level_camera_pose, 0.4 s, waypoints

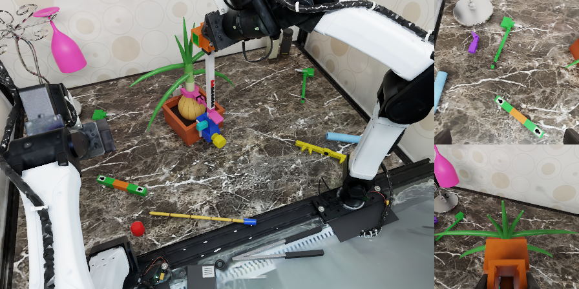R -12 336 585, -51 51 69, 80 -2 60, 31. L -293 491 400, -24 71 66, 94 0 34, 95. Camera 730, 0 78 62, 100 0 0
R497584396449551569580498560031 L427623350476571566594500534095

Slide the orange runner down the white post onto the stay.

R497587396448551569579499561000
